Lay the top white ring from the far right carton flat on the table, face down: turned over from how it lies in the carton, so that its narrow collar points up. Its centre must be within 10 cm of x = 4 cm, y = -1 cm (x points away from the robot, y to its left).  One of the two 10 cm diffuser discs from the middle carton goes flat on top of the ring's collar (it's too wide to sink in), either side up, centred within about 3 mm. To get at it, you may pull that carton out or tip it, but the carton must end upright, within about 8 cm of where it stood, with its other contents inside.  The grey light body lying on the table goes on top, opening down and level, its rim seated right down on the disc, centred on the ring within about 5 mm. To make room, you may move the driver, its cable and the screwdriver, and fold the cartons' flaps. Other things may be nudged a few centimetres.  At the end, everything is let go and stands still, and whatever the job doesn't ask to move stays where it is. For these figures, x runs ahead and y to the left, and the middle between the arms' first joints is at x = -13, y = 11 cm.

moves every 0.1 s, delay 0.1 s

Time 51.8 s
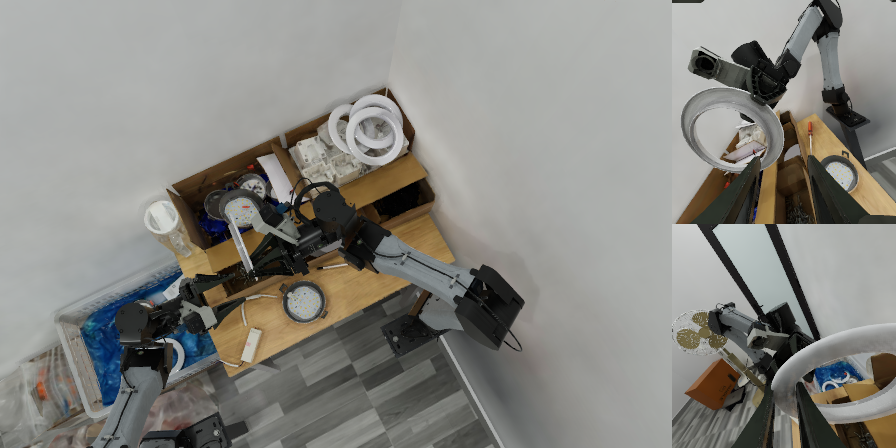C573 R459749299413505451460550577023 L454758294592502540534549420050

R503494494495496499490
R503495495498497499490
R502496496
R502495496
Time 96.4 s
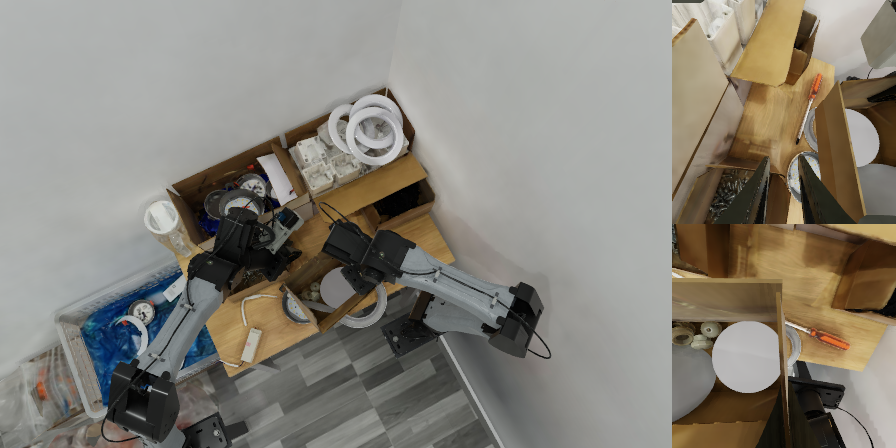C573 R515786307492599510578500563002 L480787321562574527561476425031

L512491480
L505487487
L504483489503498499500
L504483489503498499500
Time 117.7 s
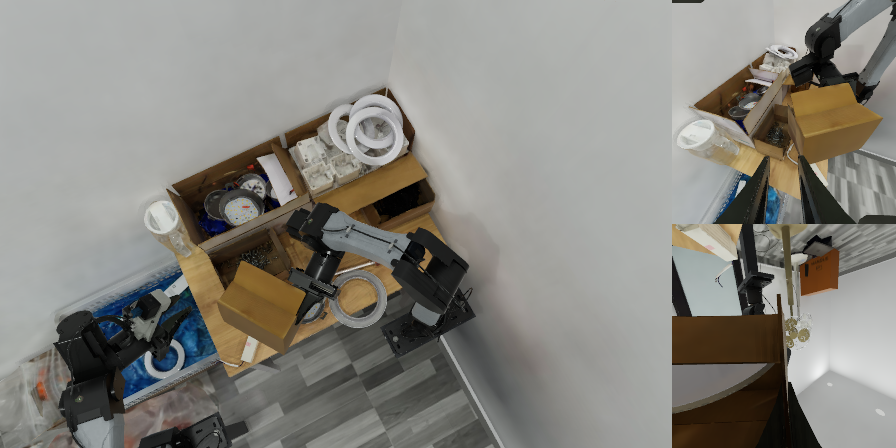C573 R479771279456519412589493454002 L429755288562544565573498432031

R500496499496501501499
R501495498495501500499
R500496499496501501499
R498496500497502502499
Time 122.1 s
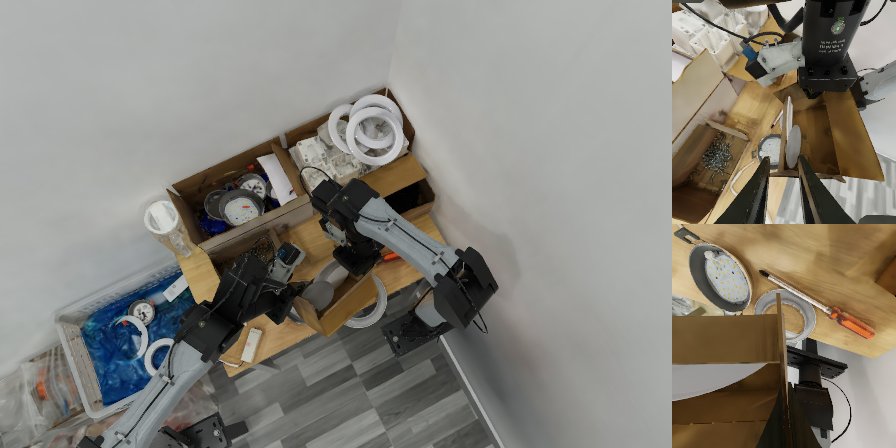C573 R516785307509594467571517568002 L481766300554574540574481435031

R509503501503493498499
R506502499502495499499
R505501498501496499499
R505501497501497499499
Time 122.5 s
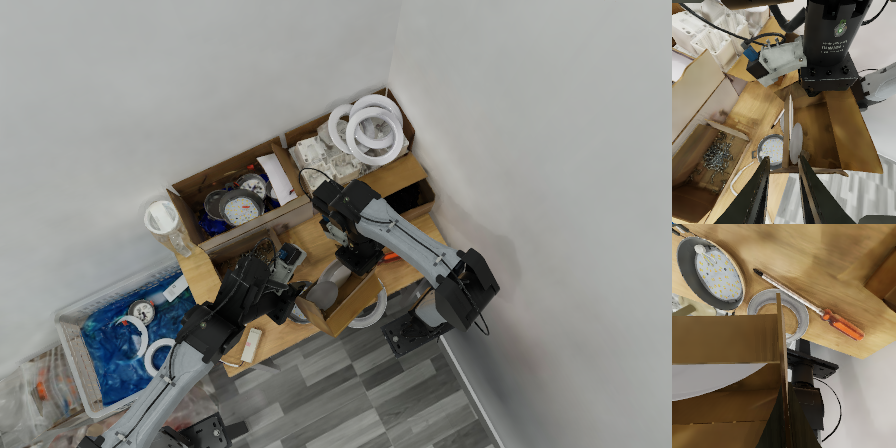C573 R517786308511595470569515571002 L482766300553574541575482436031

R505501497501497500499
R505501497501497500499
R504500497501497500499
R504500497
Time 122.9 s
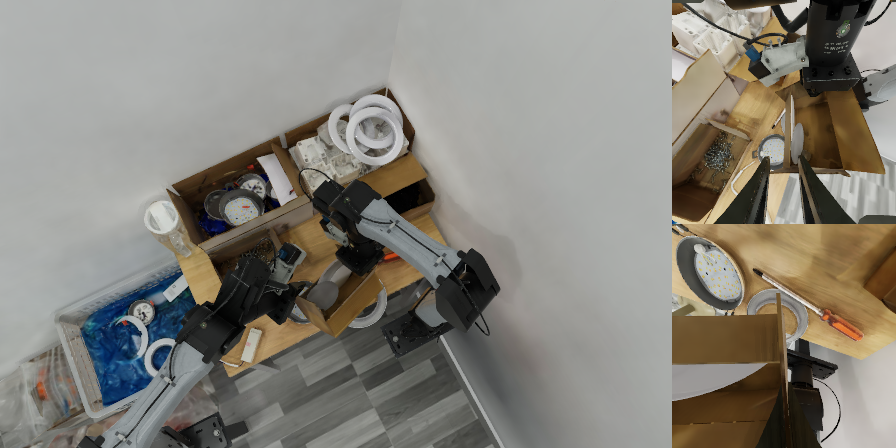C573 R517786308511595470568515571002 L482766300553574542575482436031

R504501497
R504501497
R504501497
R504501497
R504501497
R503500497
R503500498
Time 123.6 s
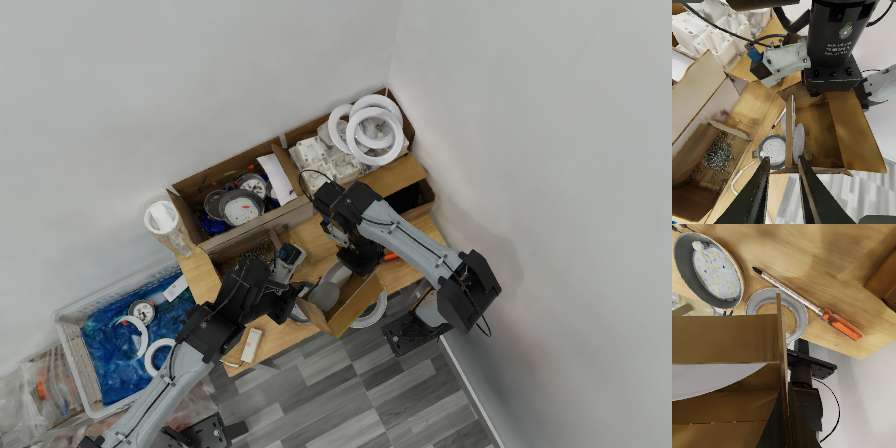C573 R518786308511595471567514572002 L482766300553574542575482436031

hold
hold
hold
hold
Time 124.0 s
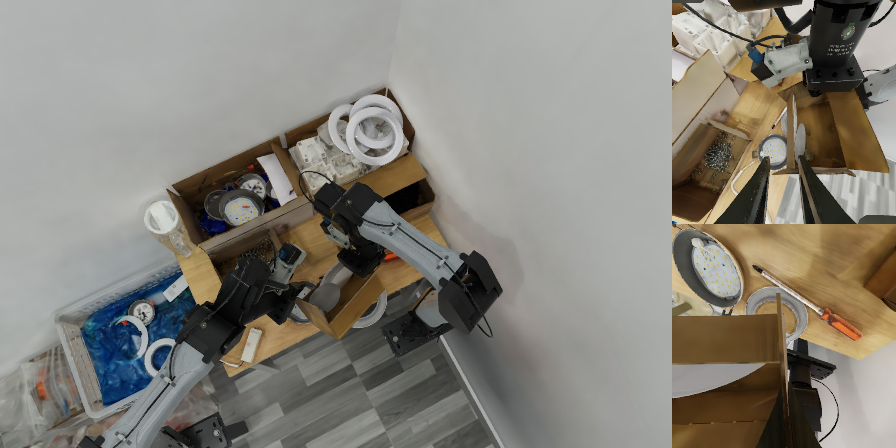C573 R518786308512595471567514573002 L482766300553574542575482436031

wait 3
L509505503496502501483
L520510507493503502483
L527511511492504502492
L528503512494504500500
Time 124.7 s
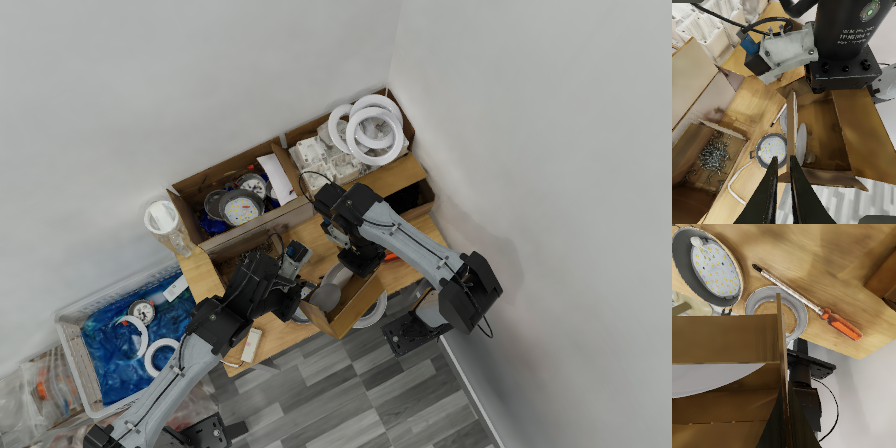C573 R518786308512595471567514573002 L486772302550579535575481436014

L520494508497502498500
L518493506498502497500
L516494505498502497500
L514496505498502498500
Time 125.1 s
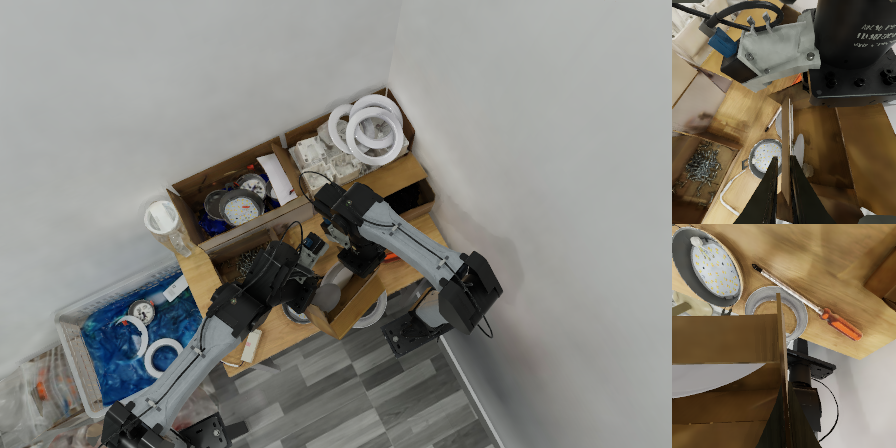C573 R518786308512595471567514573002 L491774305550581532574480435014

L512498504498501498500
L511496504
L510495504500501497500
L510495505500501497500
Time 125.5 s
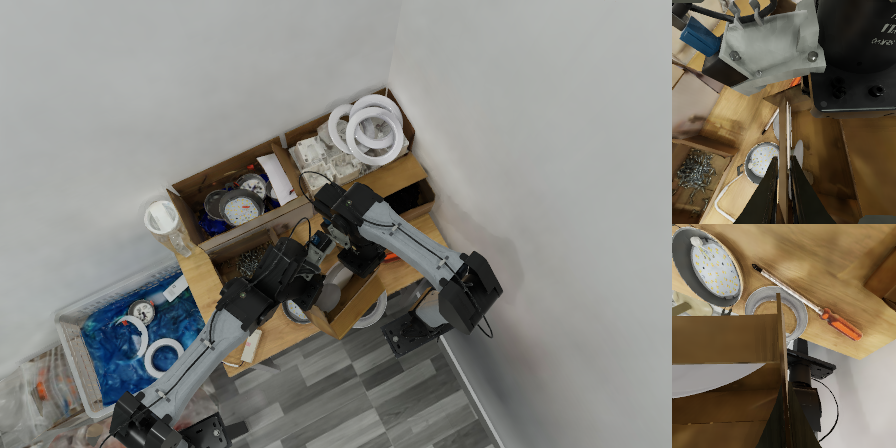C573 R518786308512595471567514573002 L493778305549582529573479435014

L511495506501501497500
L511495506501501496500
L510493505501501496500
L507492503501500497500
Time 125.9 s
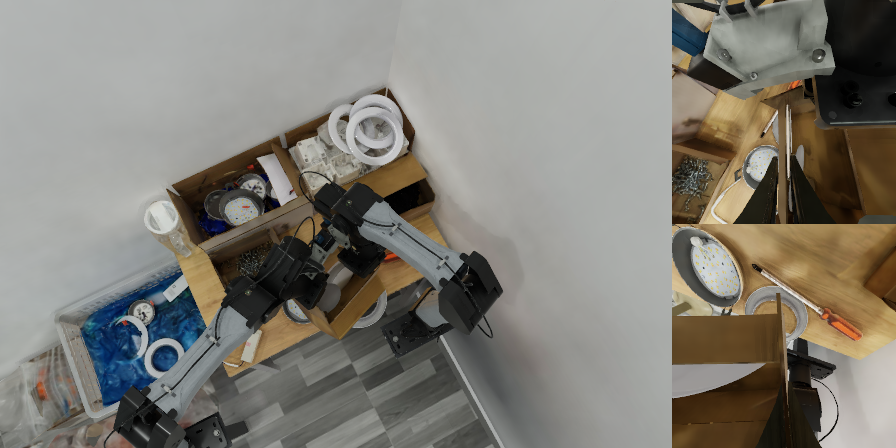C573 R518786308512595471567514573002 L495779306549582529573479435014

L506492502
L506491502501500497500
L505491503
L504492503
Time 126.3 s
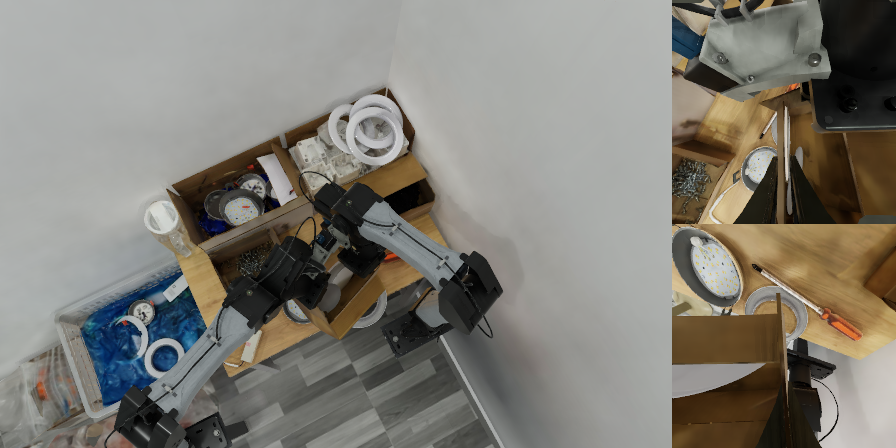C573 R518786308512595471567514573002 L495779306550582529573479435014

L504492503
L504492502
L504492502
L504492502
L504492503
L504492503
L504492502
L504492502
L504492502
L504492503
L503492503
L503493502
L503494502
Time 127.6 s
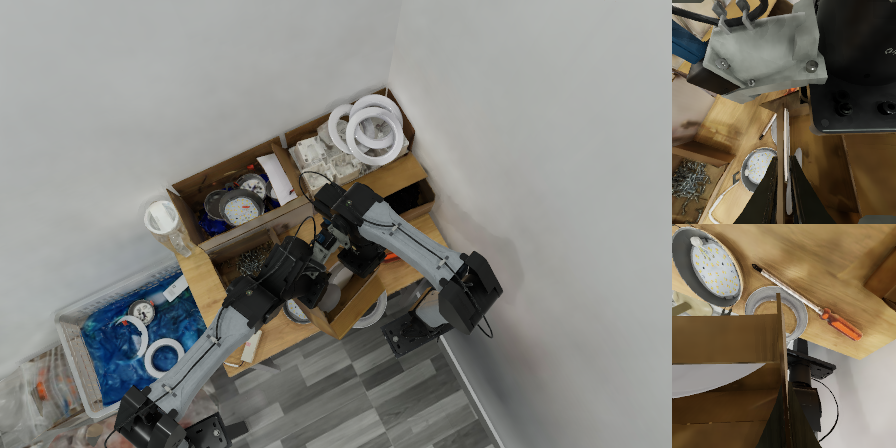C573 R518786308512595471567514573002 L495778307550581530573478435014

L503494502
L503494502
L503494502
L503494502
L502496501
hold
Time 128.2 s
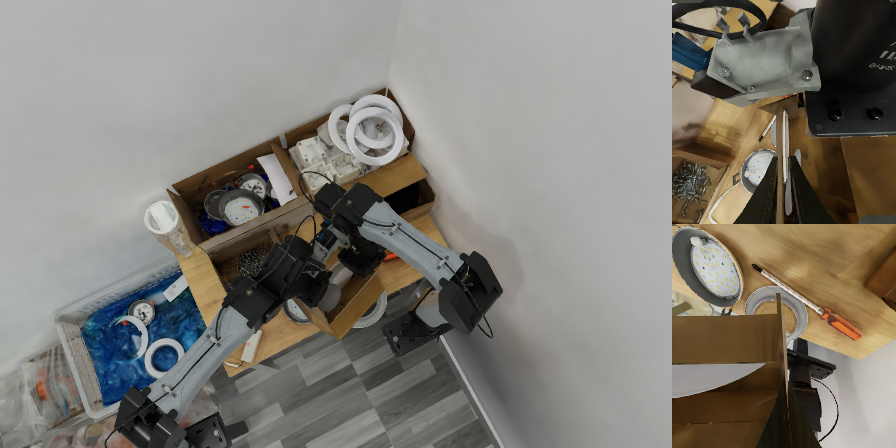C573 R518786308512595471567514573002 L496777307551580530573478435014

hold
hold
L500501501499500500495
L501502501499500500495
L501503502
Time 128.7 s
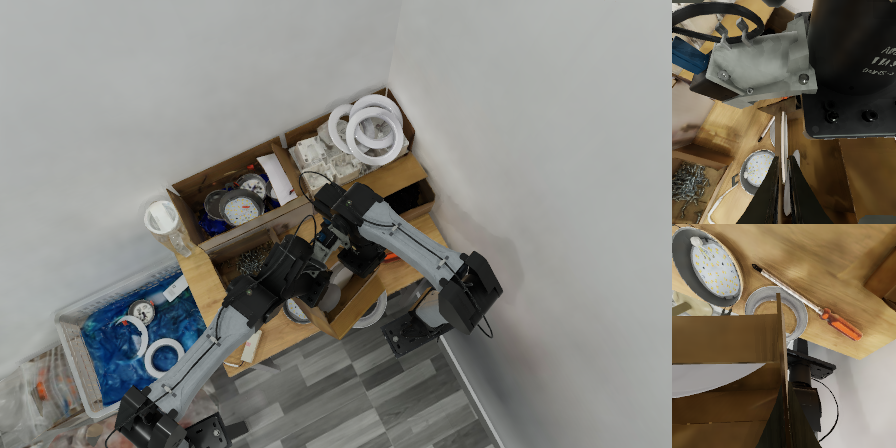C573 R518786308512595471567514573002 L497777307552580530573477435009

L501504502
L500502501
hold
hold
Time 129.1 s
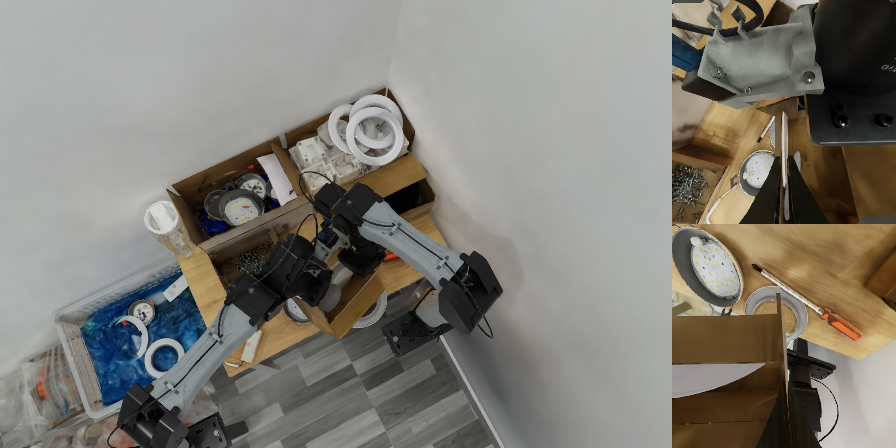C573 R518786308512595471567514573002 L497778307551581529573477435009

hold
L500499501501500500495
L500499501501500500495
hold
hold
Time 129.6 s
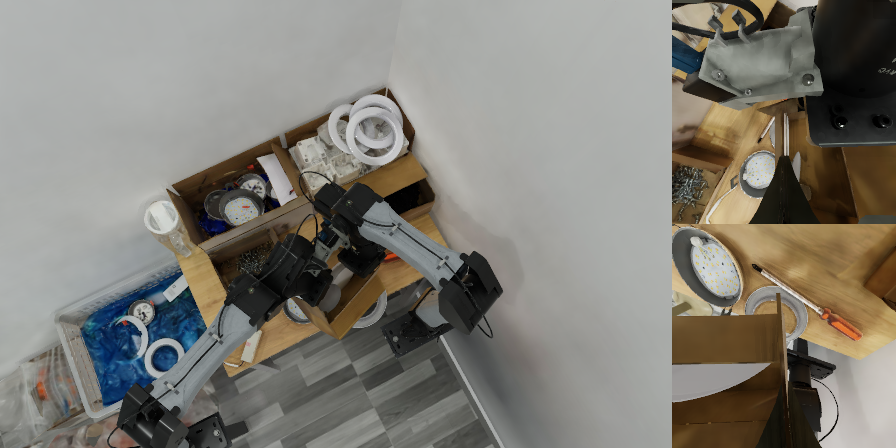C573 R518786308512595471567514573002 L497778307551581529573477435001

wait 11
L497495499
L495490499
L493485498
L492480499
L492476499
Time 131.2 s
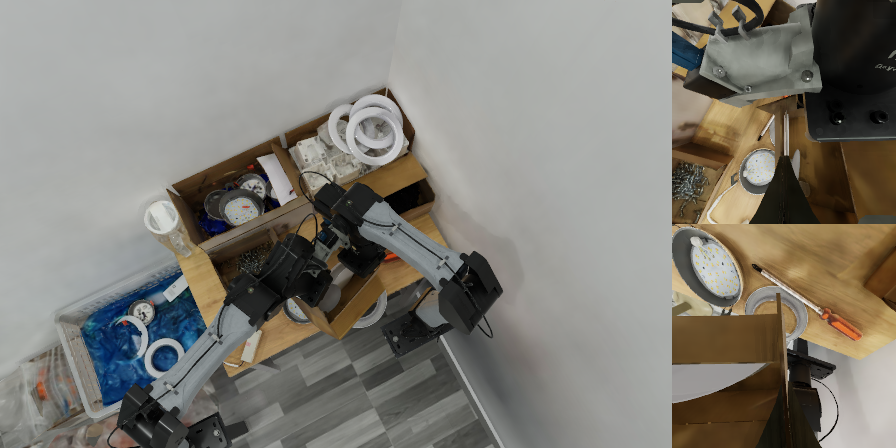C573 R518786308512595471567514573002 L496777307550582528573477435001

L492473498
L490472499502501498500
L489469499502500497500
L492473499503500497500
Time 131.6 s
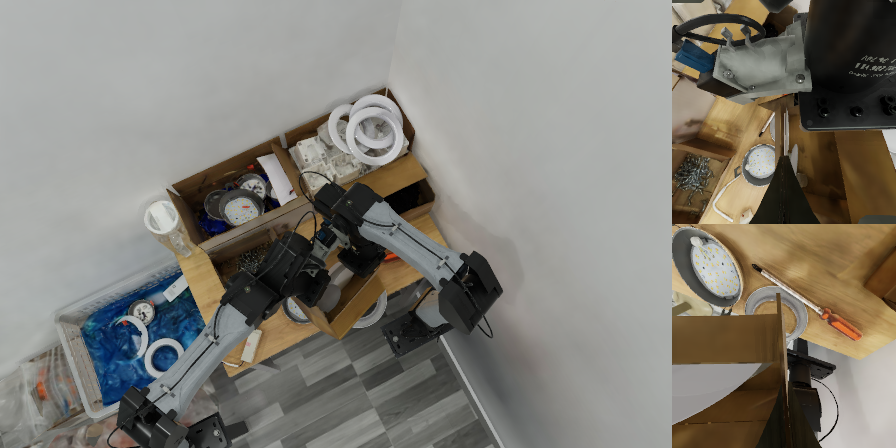C573 R518786308512595471567514573002 L494774306549583527573478436001

L495477498503501497500
L496483498502501497500
L496485498502501498500
L496486498
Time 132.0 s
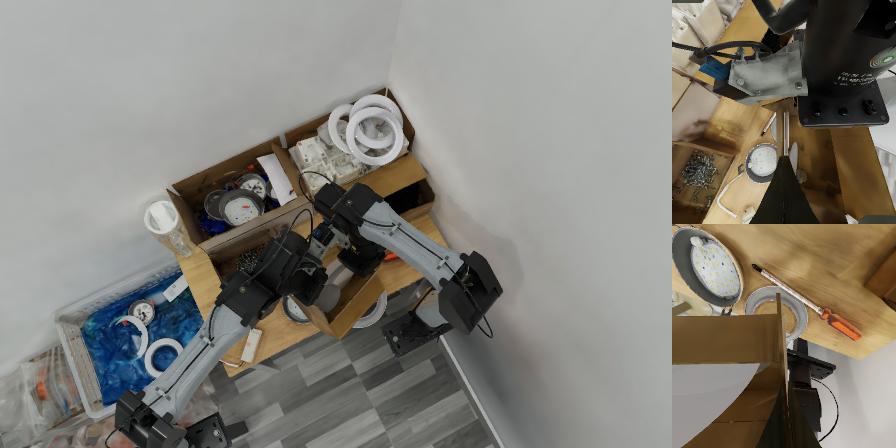C573 R518786308512595471567514573002 L494772306550582528573478435001

L496486498501501497500
L496486498
L496486498
L496486498
L496486498
L497487499
L498490499
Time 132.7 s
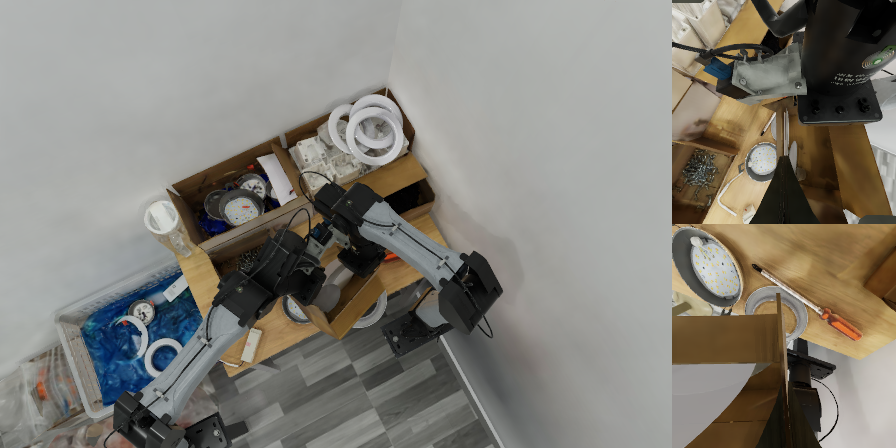C573 R518786308512595471567514573002 L493769306551581528572477435001

L499496499
hold
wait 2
L493487497499500499500
L487474496498500498500
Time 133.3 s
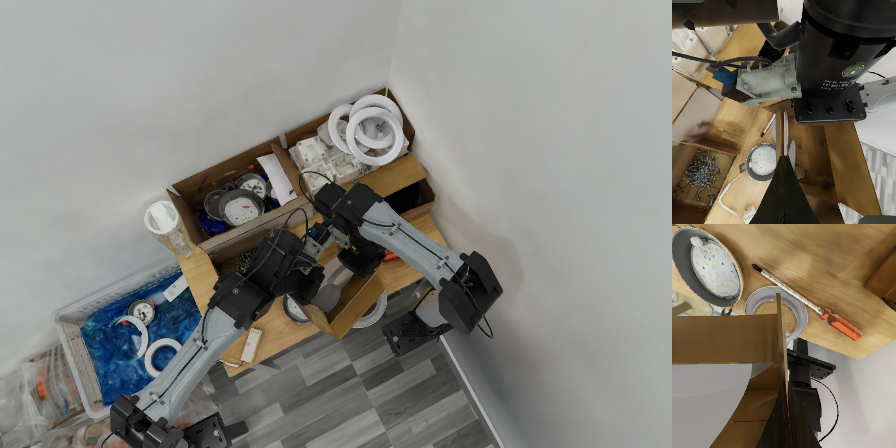C573 R518786308512595471567514573002 L492768305551581527572476435001

L488469498499500497500
L487462499501500495500
L486463496499501496500
L489472497499501497500
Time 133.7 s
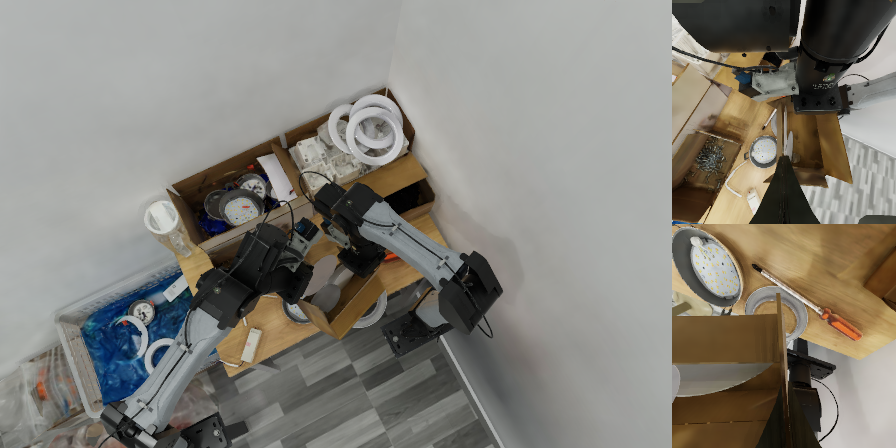C573 R518786308512595471567514573002 L487757304553581526572473437001

L491475498504503497500
L489481496505506498500
R500501501502502501499 L486486494510509500500
R501501501504505501499 L486487494516512501500
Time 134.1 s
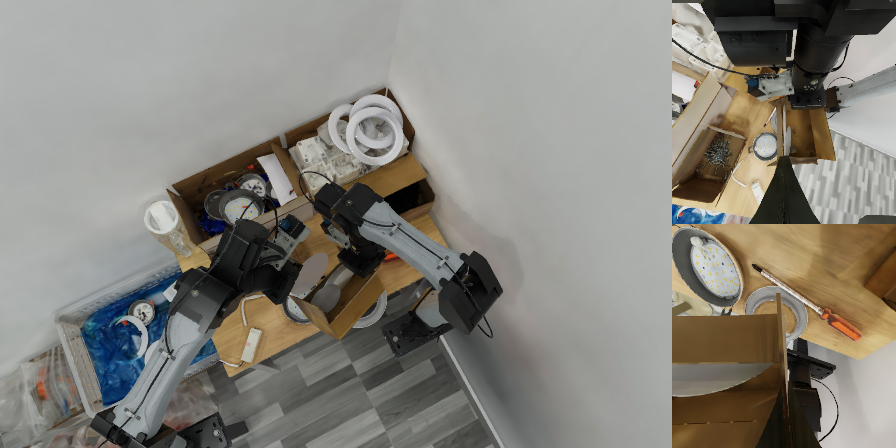C573 R518786308511595471567514573002 L482748304556578528569474433001

R503502502508509503499 L488494492519514503500
R505503503511513503499 L488504492519515505500
R507504504513516504499 L488511494519515507500
R508505504514518504499 L487514494519515508500
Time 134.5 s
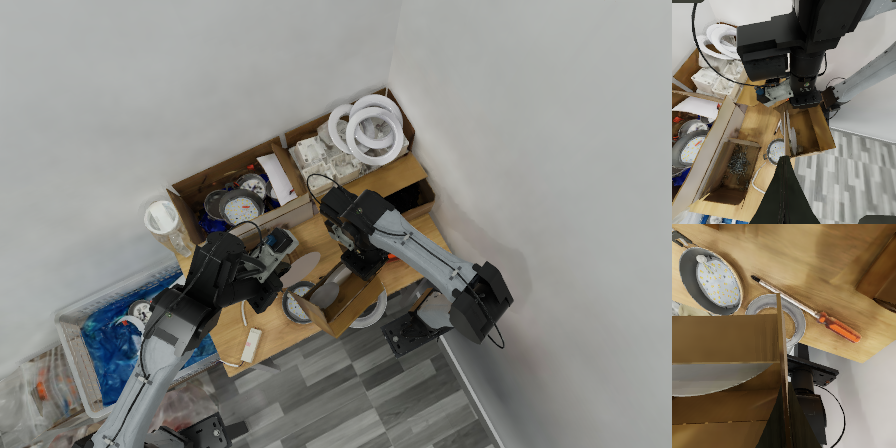C573 R519787308502598481572511568002 L478742301561570538560492420001

R509505505515519504499 L488513493519515508500
R509506505515520504499 L488511493520514509500
R507510508514520503499 L489512492520514509500
R506513510512520502499 L490514492520513509500
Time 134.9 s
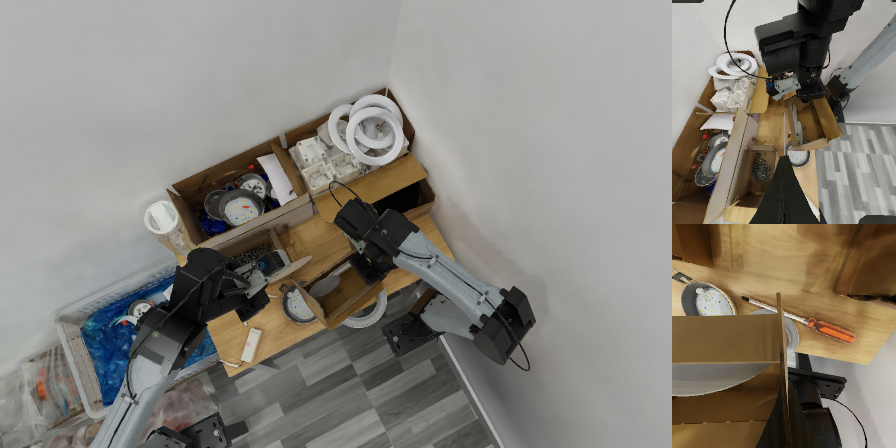C573 R520789309492600498582507557002 L474741298563563546548516414001

R505520514510518501499 L491517492520513510500
R504524516508516501499 L492519492519512510500
R502524519506514500499 L492521492519512511500
R500522520505512499499 L493522492519511511500
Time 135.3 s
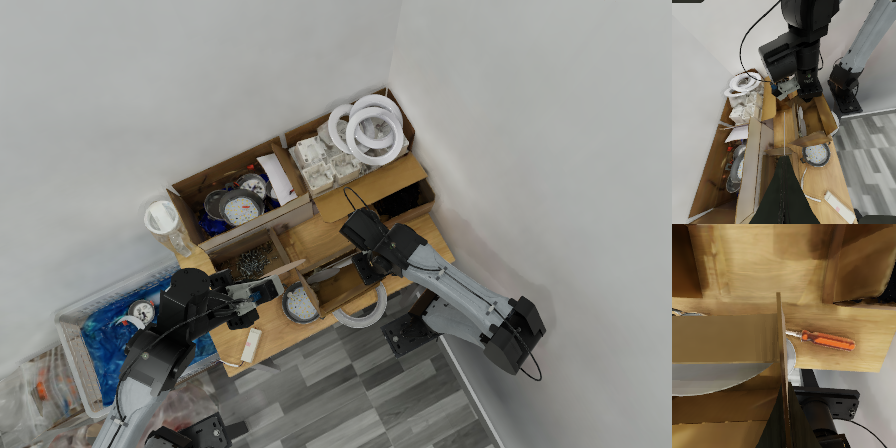C573 R520796313488599509589506546002 L471742295564555553536540416001

R498519522504510499499 L494523491520511511500
R497519522503508498499 L495524491520510512500
R500513516502506498499 L495526491520509512500
R502508508501505497499 L495527492519508513500
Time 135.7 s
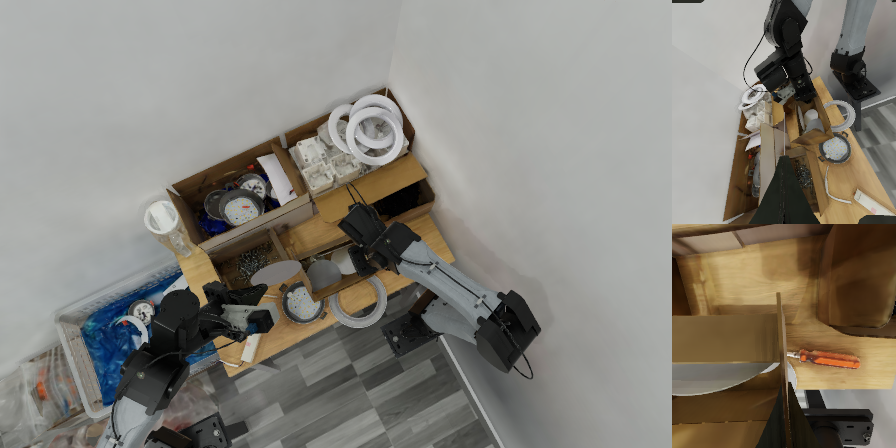C573 R518802319488598514592506540002 L469744291567545560523564427001

R503504504500504498499 L495528491519507513500
R503503504500503498499 L495527492520506513500
R502503504500503498499 L495528492520505514500
R502503504500503498499 L494529493519505514500
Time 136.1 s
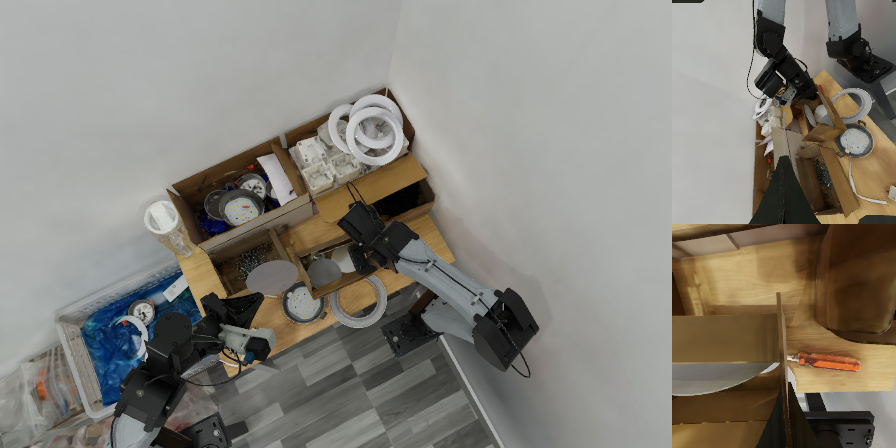C573 R518802319488598514592505539002 L467747287568535565511582444001

R502503504501503498499 L495529494519504515500
R502502504501503498499 L495529493520503515500
R502502504501503498499 L495528494518502514500
R502502504501503499499 L497528494515502513500
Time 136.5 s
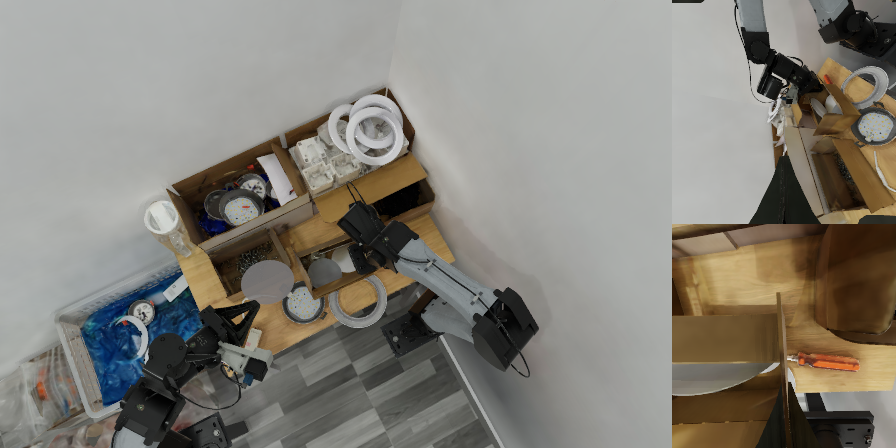C573 R518802319489598515592505539002 L465750284568525569500594467001

R502502504500503499499 L498526496512501512500
R502502504500503499499 L499526497511501511500
R501502503 L498525497510500510500
R501502503 L498525497510500510500
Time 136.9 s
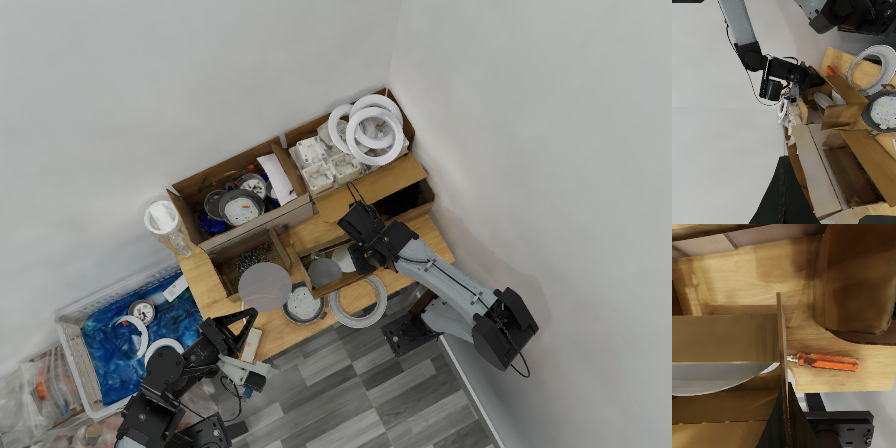C573 R518802319489598515592505539002 L464752281568518571491598484001

R501502503 L499524498507500509500
R501502503 L500522500503500507500
R501502503 L501521502499499505500
R501502503 L501519503498499503500
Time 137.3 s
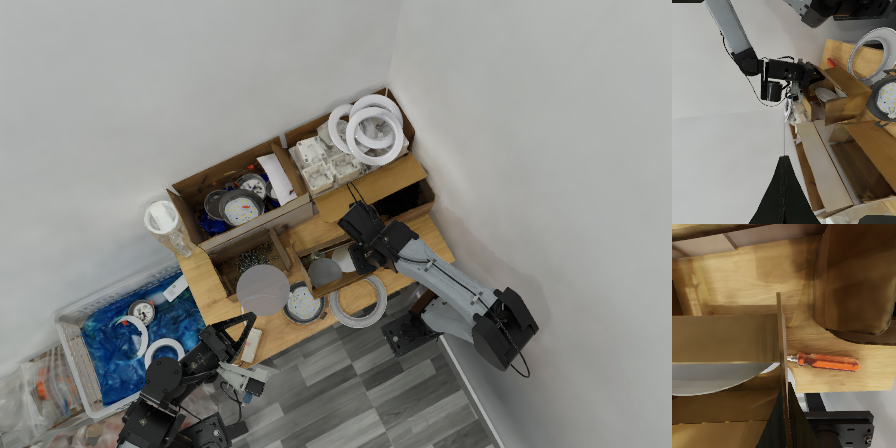C573 R518802319489598515592505539002 L463754280568516572485599493001

R501502503 L501519503497499502500
R501501502 L501520503496499502500
R501501502 L501520503496499502500
L501519503496498502500
